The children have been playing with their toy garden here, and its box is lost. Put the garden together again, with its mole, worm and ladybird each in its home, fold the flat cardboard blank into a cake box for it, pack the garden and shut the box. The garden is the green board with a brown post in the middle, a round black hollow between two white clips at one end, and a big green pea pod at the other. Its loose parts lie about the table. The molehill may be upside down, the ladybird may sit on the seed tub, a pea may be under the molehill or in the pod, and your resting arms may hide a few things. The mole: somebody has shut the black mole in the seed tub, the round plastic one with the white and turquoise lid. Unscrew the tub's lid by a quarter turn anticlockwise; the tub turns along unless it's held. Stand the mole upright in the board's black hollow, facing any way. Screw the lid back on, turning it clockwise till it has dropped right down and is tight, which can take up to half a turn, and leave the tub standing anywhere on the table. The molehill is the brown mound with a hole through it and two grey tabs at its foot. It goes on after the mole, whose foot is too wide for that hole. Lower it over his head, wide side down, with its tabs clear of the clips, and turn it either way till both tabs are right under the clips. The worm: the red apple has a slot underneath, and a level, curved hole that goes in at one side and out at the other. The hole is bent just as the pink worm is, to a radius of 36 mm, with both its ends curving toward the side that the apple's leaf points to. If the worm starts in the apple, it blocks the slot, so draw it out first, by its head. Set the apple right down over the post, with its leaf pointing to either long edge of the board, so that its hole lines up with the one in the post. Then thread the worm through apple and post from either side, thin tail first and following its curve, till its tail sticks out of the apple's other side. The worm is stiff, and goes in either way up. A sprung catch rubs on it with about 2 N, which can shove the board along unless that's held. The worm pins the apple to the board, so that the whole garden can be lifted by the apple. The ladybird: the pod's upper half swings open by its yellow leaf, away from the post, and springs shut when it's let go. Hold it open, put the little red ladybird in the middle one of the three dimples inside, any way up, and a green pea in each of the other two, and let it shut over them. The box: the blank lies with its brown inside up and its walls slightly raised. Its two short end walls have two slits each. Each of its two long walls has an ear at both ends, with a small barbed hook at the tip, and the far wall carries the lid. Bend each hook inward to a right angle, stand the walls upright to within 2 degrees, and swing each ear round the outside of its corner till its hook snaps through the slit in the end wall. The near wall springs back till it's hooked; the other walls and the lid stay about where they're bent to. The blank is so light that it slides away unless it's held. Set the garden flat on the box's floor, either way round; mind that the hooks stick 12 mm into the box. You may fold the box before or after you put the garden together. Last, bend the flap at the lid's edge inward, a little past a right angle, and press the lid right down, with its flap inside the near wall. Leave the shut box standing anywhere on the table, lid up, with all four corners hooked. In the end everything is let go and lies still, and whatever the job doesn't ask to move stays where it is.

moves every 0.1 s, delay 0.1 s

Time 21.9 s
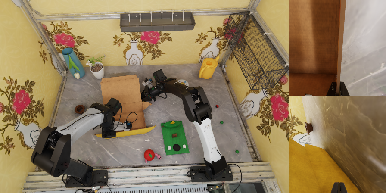C557 R487716387414549485550587502000 L452715331498600498514499401003

R487457484503496509500 L506507486492501497498
R486458485503496509500 L506507486492501497498
R486459488503495509500 L506507486492501497498
R485461490503495508500 L506507486493500497498
R485462491503495508500 L506507486493500497498
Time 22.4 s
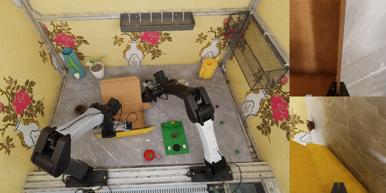C557 R488714385414549486549587501000 L452715331498600498513498401003

R485462491502495508500 L506507486493500497498
R485462491502495508500 L506507486493500497498
R485462491502495508500 L506507486492500497498
R486463492502495508500 L507507486493500497498
R488468494502496508500 L507507486493501497498
R491478496502497506500 L508507486493501497498
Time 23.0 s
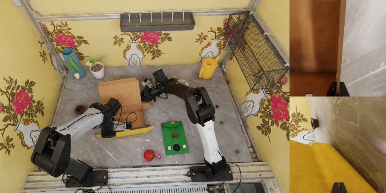C557 R486708383412546485546589504000 L452715331497600498514499401003

R497494499 L508508487493500496498
R504512504498502497500 L508508487493499496498
R510525509497505494500 L508508487493498496498
R512528511497506493500 L508508487493498496498
R512527511498506493500 L508508487493497496498
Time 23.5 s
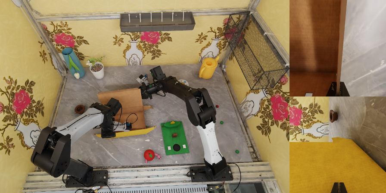C557 R481697380409537479536593509000 L452715331496600498511498401003

R512527511498506493500 L508508487493497496498
R510527509498505493500 L508508487493497496498
R509524507498504494500 L508508487493497496498
R507518505498503495500 L508508487493497496498
R504509502500501497500 L508508487493497496498
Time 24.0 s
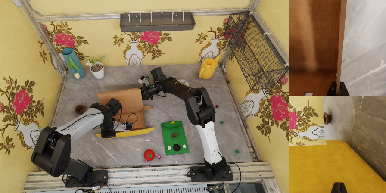C557 R483703382410541482540591506000 L452715331496600498511499401003

L508508487493497496498
R499498499 L508507487493497496498
R499497499 L508507487493497496498
R499497499 L508507487493497495498
R499497499 L508507487493497495498
